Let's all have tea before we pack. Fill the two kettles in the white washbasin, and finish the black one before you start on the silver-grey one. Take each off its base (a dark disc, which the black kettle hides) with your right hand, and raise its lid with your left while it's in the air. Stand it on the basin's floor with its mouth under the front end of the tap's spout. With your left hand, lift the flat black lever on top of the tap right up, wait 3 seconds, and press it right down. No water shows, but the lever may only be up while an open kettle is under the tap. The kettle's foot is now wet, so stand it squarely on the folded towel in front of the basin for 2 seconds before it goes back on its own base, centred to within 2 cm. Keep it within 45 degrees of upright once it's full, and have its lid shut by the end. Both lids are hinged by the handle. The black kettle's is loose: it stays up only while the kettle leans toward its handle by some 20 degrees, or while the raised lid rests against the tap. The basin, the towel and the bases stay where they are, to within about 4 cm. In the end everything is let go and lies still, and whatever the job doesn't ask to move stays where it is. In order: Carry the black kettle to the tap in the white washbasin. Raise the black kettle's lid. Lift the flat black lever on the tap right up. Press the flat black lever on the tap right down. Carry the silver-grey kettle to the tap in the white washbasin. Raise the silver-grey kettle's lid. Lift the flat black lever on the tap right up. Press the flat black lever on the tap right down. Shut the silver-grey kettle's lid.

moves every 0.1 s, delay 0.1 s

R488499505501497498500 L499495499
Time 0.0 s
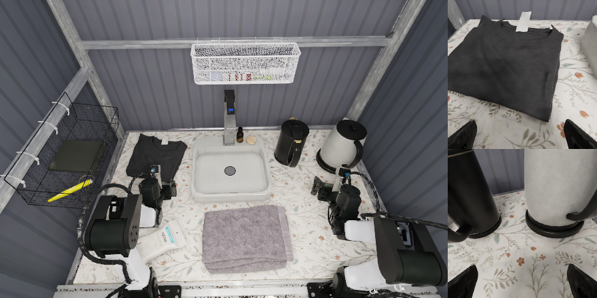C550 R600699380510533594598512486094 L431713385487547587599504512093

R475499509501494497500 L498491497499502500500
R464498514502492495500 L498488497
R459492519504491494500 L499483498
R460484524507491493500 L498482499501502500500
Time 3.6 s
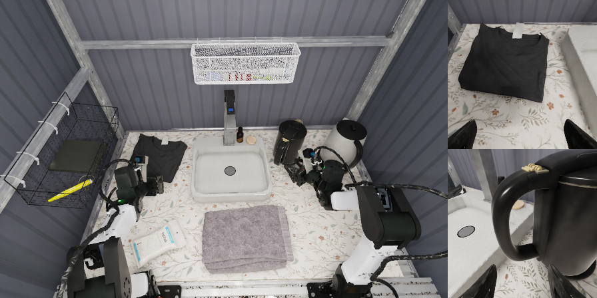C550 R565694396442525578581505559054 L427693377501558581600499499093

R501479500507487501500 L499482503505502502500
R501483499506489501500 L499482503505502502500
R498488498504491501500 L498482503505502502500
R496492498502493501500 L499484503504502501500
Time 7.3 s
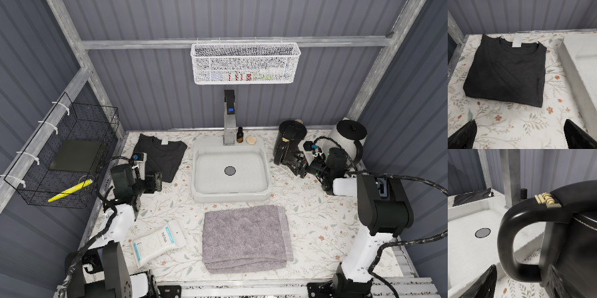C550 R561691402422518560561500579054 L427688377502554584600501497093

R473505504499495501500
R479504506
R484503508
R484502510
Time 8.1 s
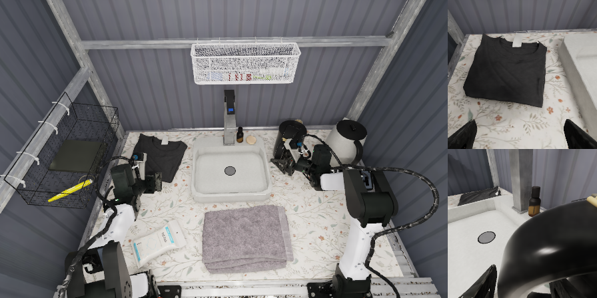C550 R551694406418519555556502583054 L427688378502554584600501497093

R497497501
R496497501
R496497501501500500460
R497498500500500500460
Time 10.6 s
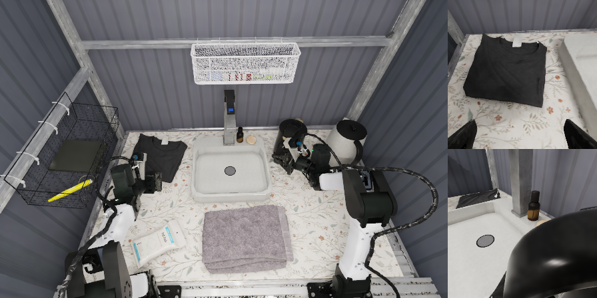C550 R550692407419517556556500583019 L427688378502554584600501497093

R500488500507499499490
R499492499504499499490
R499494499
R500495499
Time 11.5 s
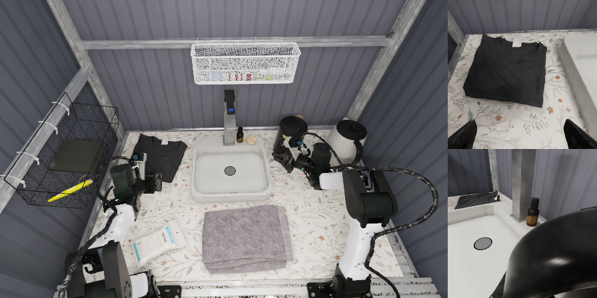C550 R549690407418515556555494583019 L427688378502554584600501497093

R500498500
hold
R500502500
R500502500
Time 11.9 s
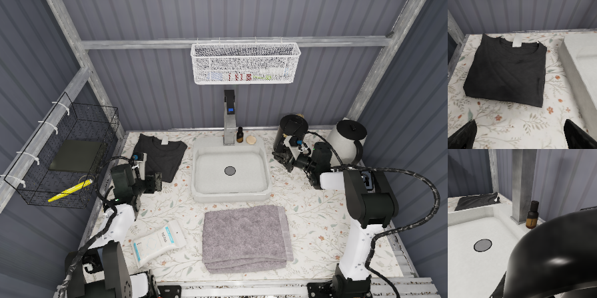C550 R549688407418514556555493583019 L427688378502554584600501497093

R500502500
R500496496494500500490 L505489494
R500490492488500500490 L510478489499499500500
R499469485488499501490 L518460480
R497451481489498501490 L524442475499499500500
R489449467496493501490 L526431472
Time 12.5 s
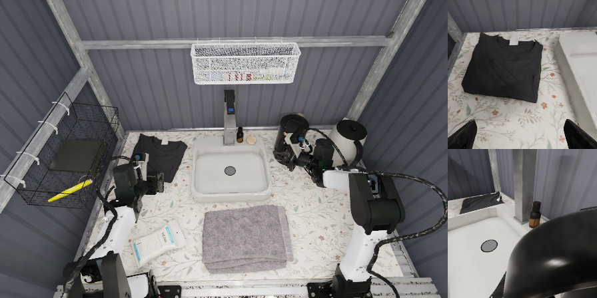C550 R550683405418518555555499583019 L431683374502555583600501496093

R481456454502488501490 L526434469497498500500
R476483449502485500490 L525453468494497499500
R475509448499484499490 L524468470492496499500
R477530451495486499490 L522476471491495500500
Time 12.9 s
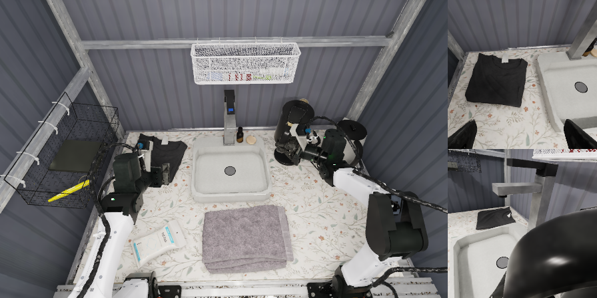C550 R546661393413512549548490587019 L441660368505552586600501494093

R485536466492491499490 L512484478493495500500
R487531468494492499490 L513480480495495501500
R486522466498491498490 L517479480496495501500
R484518459500490498490 L527473480497496501500
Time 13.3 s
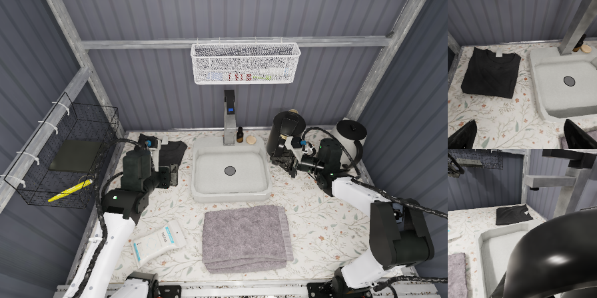C550 R541667382409514539539493592019 L449656363504557582600501494093

R486515465500491499490 L518478485498496500500
R485517465499490499490 L515486487497493501500
R485521465499491499490 L518491488496493502500
R484523460499490498490 L529487487497494502500
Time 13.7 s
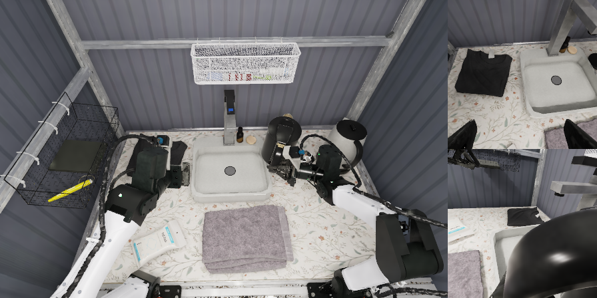C550 R536666372406513532531489595019 L460649359505558581600500493093

R487521468499492499490 L518487490499494501500
R484519471502492499490 L514487491499492501500
R481520473504492498490 L516489492498492501500
R476523469506491498490 L528487491498493502500
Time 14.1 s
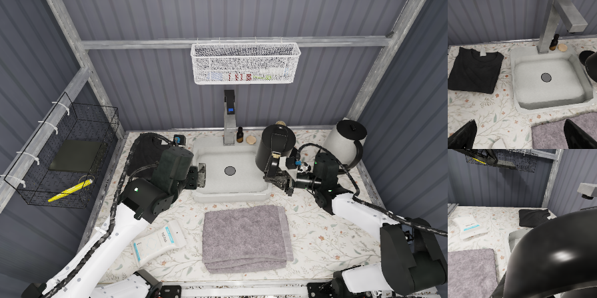C550 R532668362404513524522486596019 L471647357505560580600500493093

R482521477505494498490 L519491492499494502500
R480523484506495498490 L516494494499492502495
R476525490508496498490 L516494495498491502495
R470530491510495497490 L526491497498492502495
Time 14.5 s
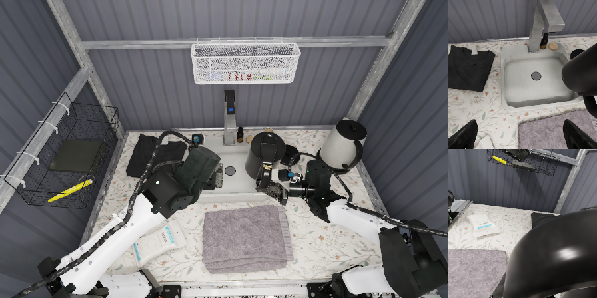C550 R525669354402512515512479597019 L483646356505561579600500494090

R475532492506496497490 L519494496499494502495
R475539497504497496490 L516498497498492503495
R476540503504498496490 L514498497498492503495
R474541505505498495490 L519496499499492503495
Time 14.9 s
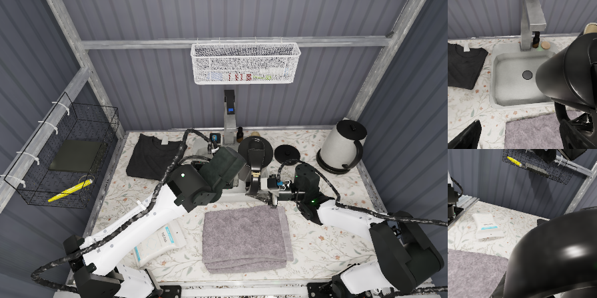C550 R516672350401511508504469595019 L495645356503563577600499497083

R475536504504498496490 L517500498499493504495
R482524505504499497490 L504500497499494504495
R485516508506500499490 L500498498499494504495
R486514509506501500490 L498496498500494504495
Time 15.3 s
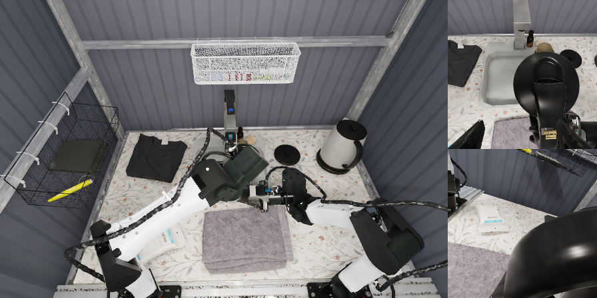C550 R510680349401515503498468595019 L504646356501565576600499500076

R485516508505500499490 L501495499500495504495
R486519506503500498490 L501499499499496505495
R488520505502500498490 L498500499499496505495
R489520505 L497499498500496505495
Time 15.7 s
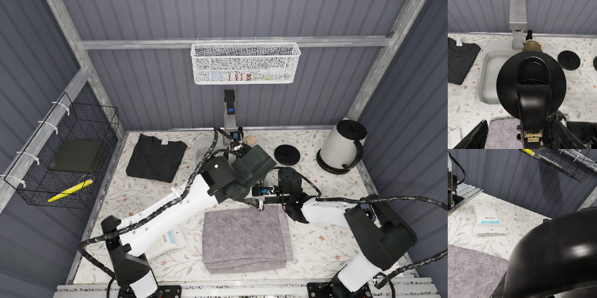C550 R506680350401514502497463593019 L508646357499565576600498503069

R489521505501501498490 L497498498500496505495
R489521505501501498490 L498497498500497505495
R491519506 L496497499500497505495
R494517506 L492498498500497506495
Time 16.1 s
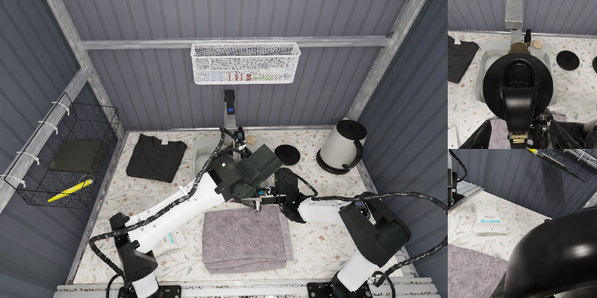C550 R504682349401515501495461592019 L510647357499566575600497504062

R495515506 L490497497500498506500
R496515505 L489497497501498506500
R496515505 L490496497501498505500
R496515505 L490496497501498505500
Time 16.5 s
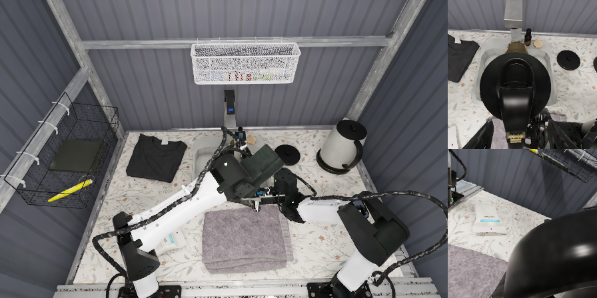C550 R504683350401515501495460592019 L510647357498566575600498505059

R497514504 L491497498500498505500
R498509502 L493498499500499504500
R499503501 L496500499
L498502500
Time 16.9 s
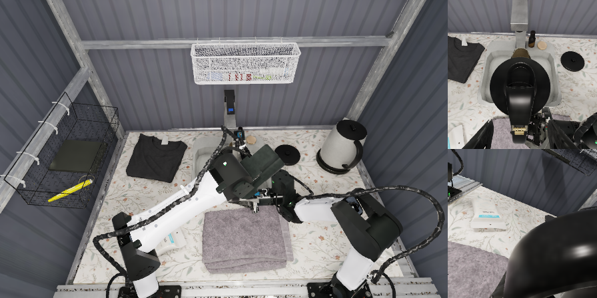C550 R503687351401516503496462592019 L508645356494565576600501507059

L500502500
hold
hold
hold
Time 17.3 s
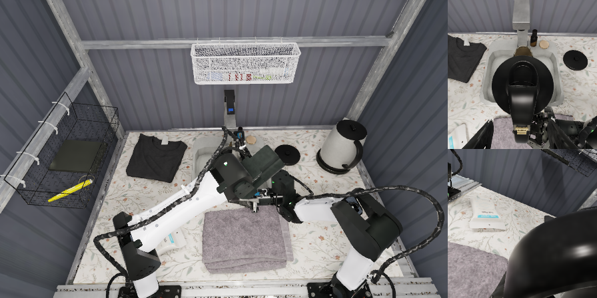C550 R503686351401516503496461592019 L508646356493566575600503507058

hold
L501504504497500499500
L501508507493501499500
L501515512487502499500
L500520514481503498500
L500523513480504499500
L501524509481505499500
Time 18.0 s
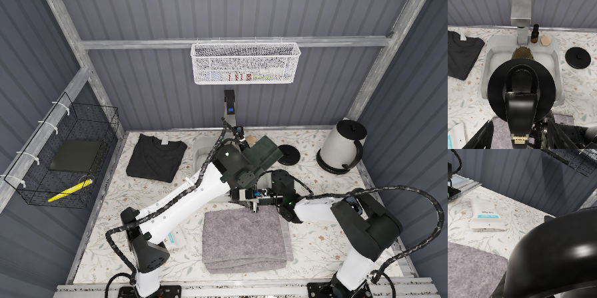C550 R503686351401516503496461592019 L508649362493572569600502508058

L502524505485505499500
L502522504489505499500
L502520505493504498500
L503520507495504498500
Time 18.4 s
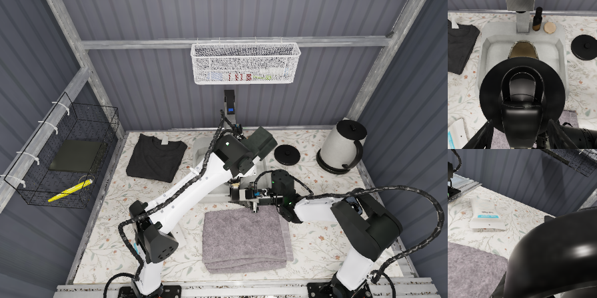C550 R503686351401516503496461592019 L507654365493580560600503507058

L504516505496503498500
L505507503498503497500
L505503501499503497495
L504504500498502498495
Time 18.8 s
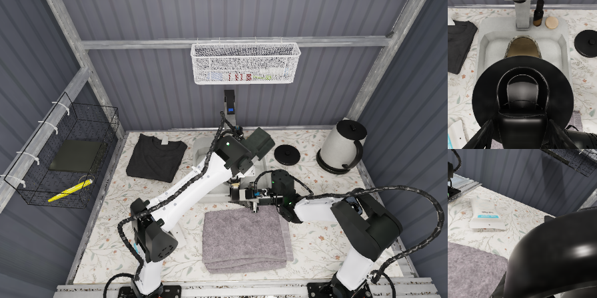C550 R503686351401516503496461592019 L507658366493581559600504506057

L503504499498502498495
L502504499498502498495
L502503499498502498495
L500501500499501498495
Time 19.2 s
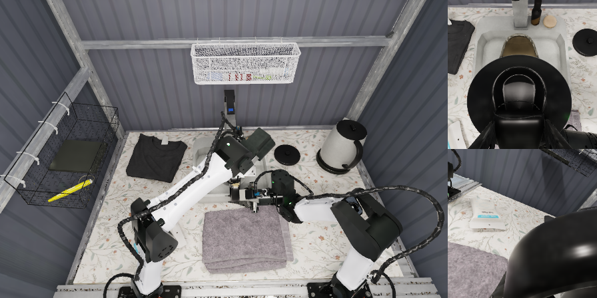C550 R503686351401516503496461592019 L508659366495581558600503504050

L499500499499501499495
L499499499499500499495
R500498499 L498498499500500500495
R500498499 L499498498500500500495
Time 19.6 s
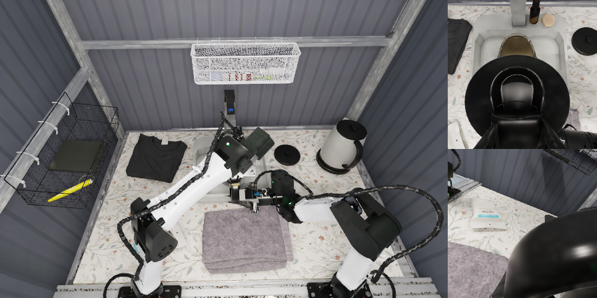C550 R503687351401516503496462592019 L508660367496582557600503504043

R500498500 L500498498500500500495
R500498499 L500498498500500500495
R500498499 L501498498500500499495
R500498499 L501498499500500499495
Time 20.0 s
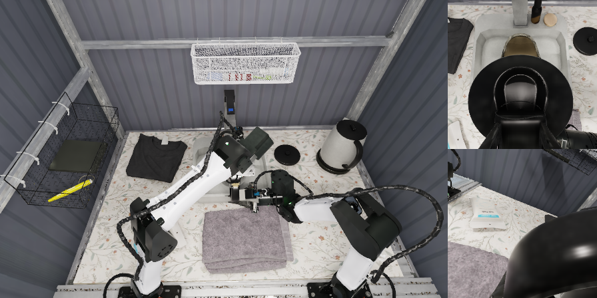C550 R503687351401516503496462592019 L508660367495582557600503504037

R500498500 L501498499500500499495
L501498499500500499495
L501494496503500499508
R500498499 L501489493506500500500
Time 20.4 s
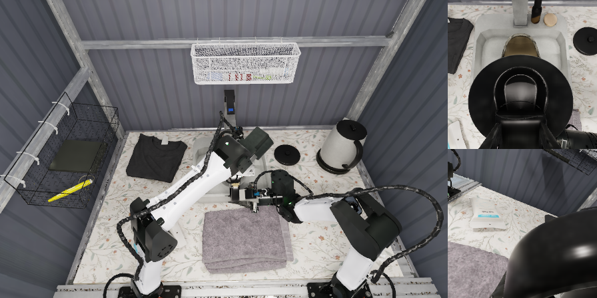C550 R503687351401516503496462592019 L508660367495582557600503504037

L501484488511500500500
L501480484514500500500
L502478479516501500500
R502501502497501499490 L503478476516501500500
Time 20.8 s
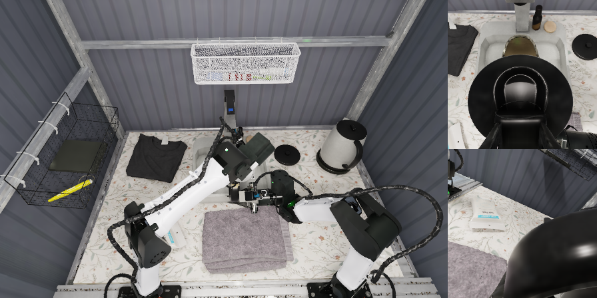C550 R502686350401515502495457590019 L507657364493576564600504506037

R503503502495501498490 L504481474515502499500
R503505504495502498490 L505484474513503499500
R503507506494504497490 L505488476510503498500
R503508508494505497490 L505492481506503498500
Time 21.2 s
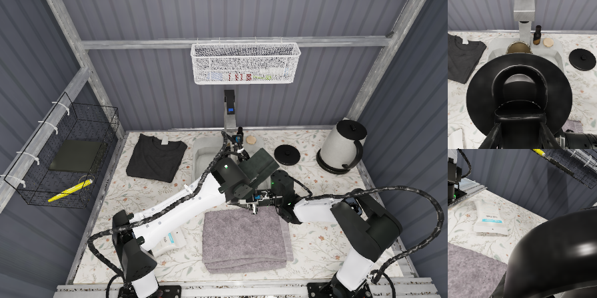C550 R501684348401513498492456589019 L507653359492564576600504508038

R503508509495505497490 L506496483504503498500
R503508509495505497490 L505498484504503499500
R503507509495505497490 L505499482504503499500
R503505508496504498490 L505499481504503499500
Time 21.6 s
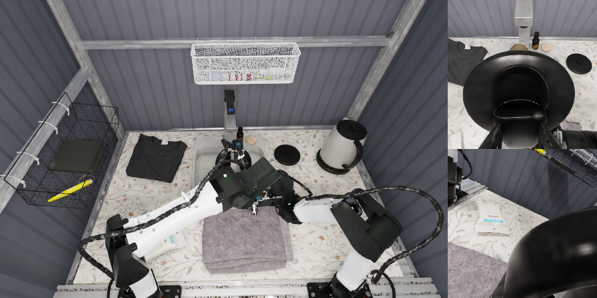C550 R502685348401514498492457590019 L507652357492559580600503508038

R503504508497504498490 L506499481503503499500
R502503508498504499490 L505500483502503499500
R501502507499504499490 L504500488
R500501505 L503500491
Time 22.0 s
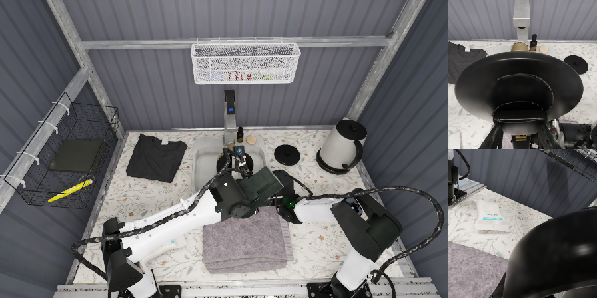C550 R502686349401516500494461592019 L508652353493556583600503506037

R500501502 L502500493
L502500493
L502500494
L502500494
L502500494
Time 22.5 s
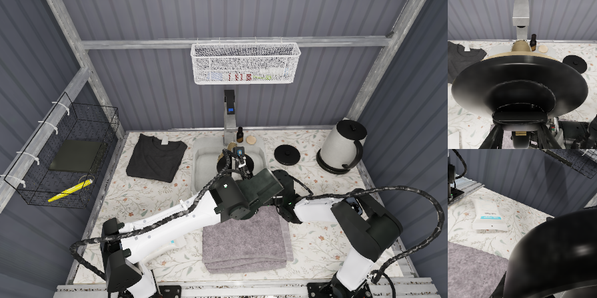C550 R502686350401516501495461592019 L508652352494556583600502506037

L502500495
L502499497
L501499499
hold
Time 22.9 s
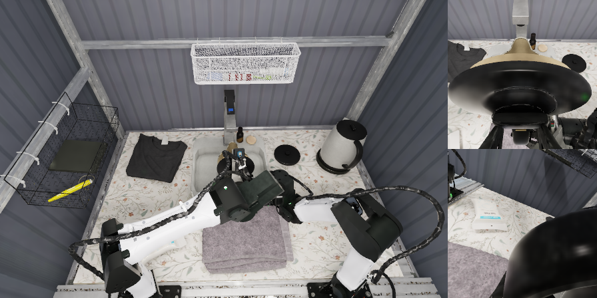C550 R502686350401516501495461592019 L508652351494556583600502506037

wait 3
R500502501493499499490 L501502506496503501500
R500504503486498498490 L501505513491505502500
R500504507479498497490 L499507523486505502500
R500503511474498496490 L498508531483505503500
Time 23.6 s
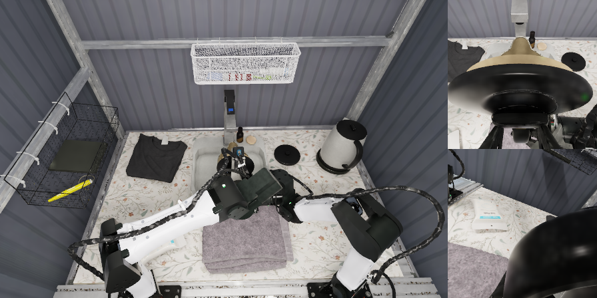C550 R502686351401517502496465594019 L507652353496559581600501504037

R500504515472498497490 L498510539482504504500
R500506517471497497490 L497514543482503504500
R500508511477496497490 L497515530486502505500
R499508512480496498490 L496514530488501504500
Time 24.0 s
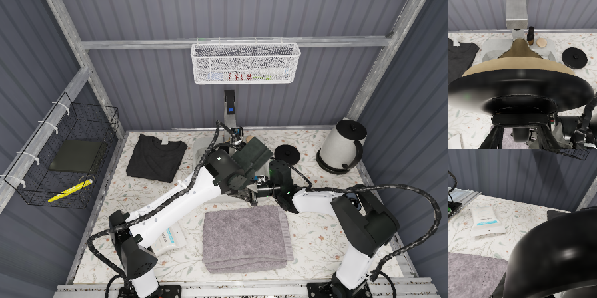C550 R502684358402518500497484599019 L507651365499569572600501501037

R499506514483496499490 L495513533489500504500
R498506513484496499490 L496512531491500504500
R499508517486496499490 L497514536493500503500
R498509518488496499490 L497514539495498502500
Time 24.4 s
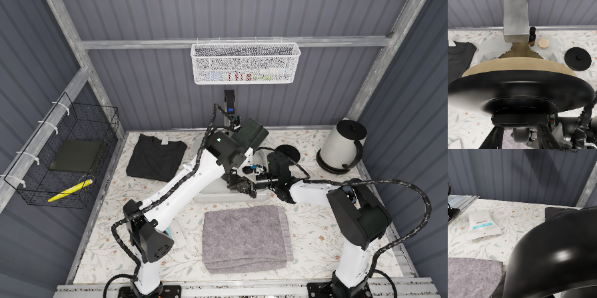C550 R502684364402519499498492600019 L507651374499574567600501501037

R497509513489496500490 L496513533496498502500
R498513513490496500490 L498517533498497501500
R497515510491496500490 L497518531499497500500
R496513509492496500490 L497516529500497500500
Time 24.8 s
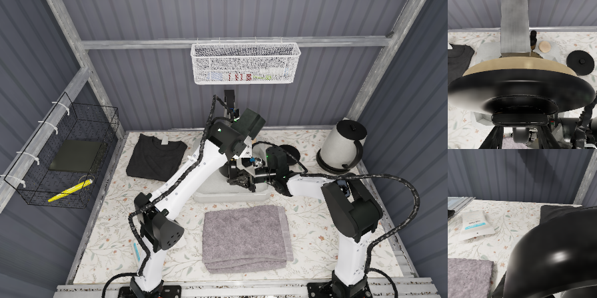C550 R501685371402518499498495600019 L506653382498576565600501501037

R498516506493496500490 L498518525
R499517502493496499490 L499520521501497500500
R499519501493496500490 L499522519501496500500
R498516498493496500490 L499519517501497500500
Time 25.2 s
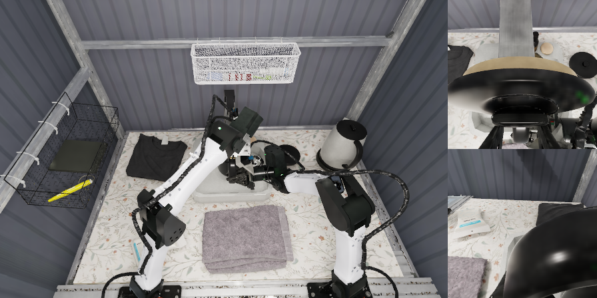C550 R501688375402518499498497600019 L506656386498577564600501501037

R497513496493497500490 L497516514501497501500
R497511495493497500490 L496515512501497501500
R497511494493497500490 L495515512501497501500
R496511494493497500490 L494515510500497501500
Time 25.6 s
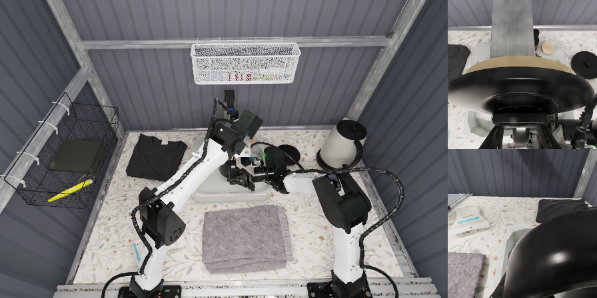C550 R502692376402519499498499600019 L507660388498577564600501502037

R496510493494497500490 L494514509500497501500
R496508493494497500490 L494511507500497501500
R496506493495497500490 L494509507500497501500
R496504493495497501490 L493507506500497501500
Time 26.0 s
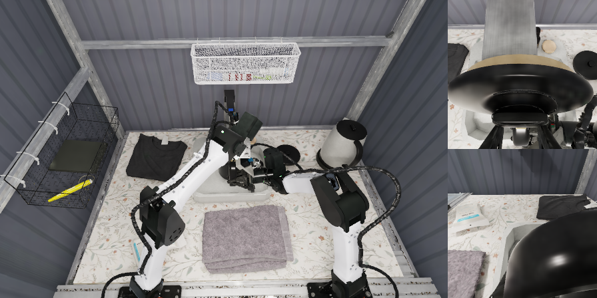C550 R502694376402520498498501600019 L507663388498577564600501502037

R496503493495497501490 L493506506500497501500
R496503493495497501490 L493506506500497501500
R496503493496497501490 L493506506500497501500
R497503494496497501490 L494506505
R498503495496497500490 L494506504
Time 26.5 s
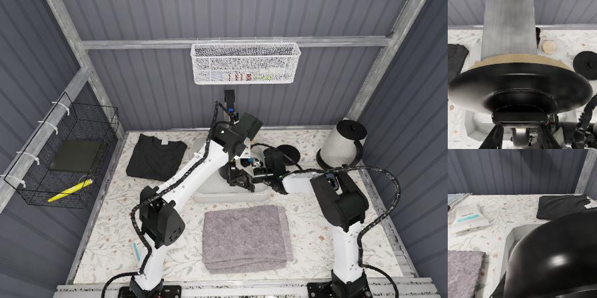C550 R502694376402520498499502600019 L507663389498577564600501502037

R499503494496497500490 L494505504
R499503494496497500490 L495505503
R499503494497497500490 L496505502
R499503494497497500490 L496505502
R499503494497497500490 L497505502
R499503494497497500490 L497505501
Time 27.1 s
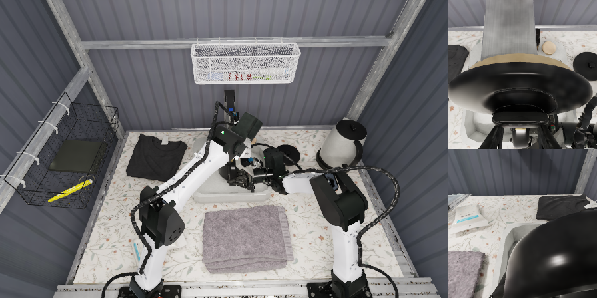C550 R502694376402519499499502600019 L507663389498576565600502502037

R499503494497497500490 L497505501
R500503494497498500490 L497505501
R500503494497498500490 L498505501
R500503494497498500490 L498505501
R500503494497498500490 L498505501
R500503494497498500490 L498505501
R500503495497498500490 L498504501
R500503495497498499490 L498504501
R500502495497498499490 L498504501
R500503495497498499490 L499504501
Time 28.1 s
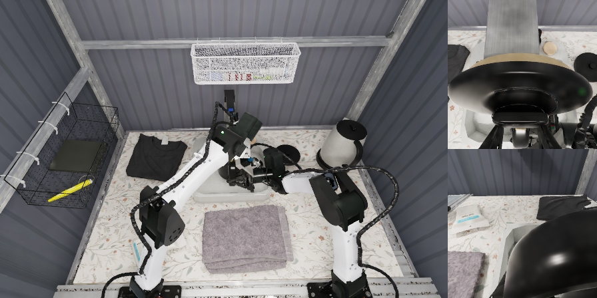C550 R501694376402519498498502600019 L506663389497576565600501503037

R500502495497498499490 L499504500
R500502495497498499490 L499504500
R502504503501502499490 L505490499503503499490
R503505511504505499490 L512476498507506497490
R503505511504505499490 L512476498507506497490
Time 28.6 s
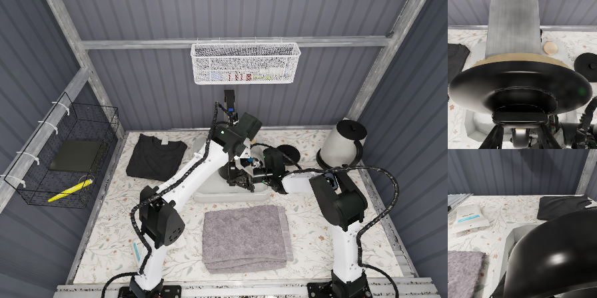C550 R501695376402519498498502600019 L506663389497576565600501504037

R503505510504505499490 L512477498507506497518
R503505510503505499490 L512477498507506497518
R503505510503505498490 L512476498507506497513
R503506512504506498490 L512473499507506496500
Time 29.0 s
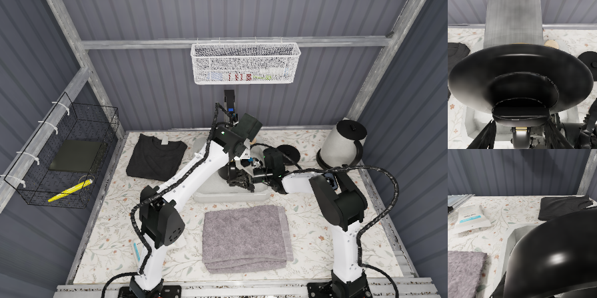C550 R501694376402519496497502600019 L506664389496577564600502504053

R503506513504507498490 L512472499508506496500
R503506513504507498490 L510473500507505497500
R503506513504507498490 L508463491507504497500
R503506512504506498490 L505455482505503497500
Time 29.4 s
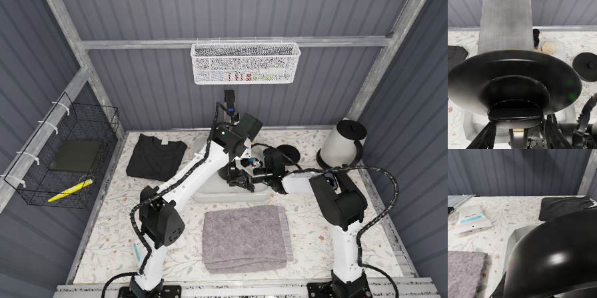C550 R501694376402518496496502600019 L508662389499575566600501501053

R503505512503506498490 L497451476506506501500
R503505511503506498490 L493450473508510504500
R502504509502506498490 L485465479510513510500
R501503508502505498490 L481479489511515514500
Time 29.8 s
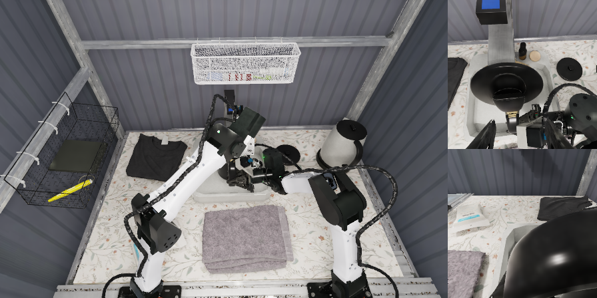C550 R501695376402519497497500600019 L510647383506570572600498492054

R502503506501504498490 L482491499513517517500
R502502505501503499490 L487493506515518517500
R502502504 L488490510516518516500
R502502503 L489484510517519514500
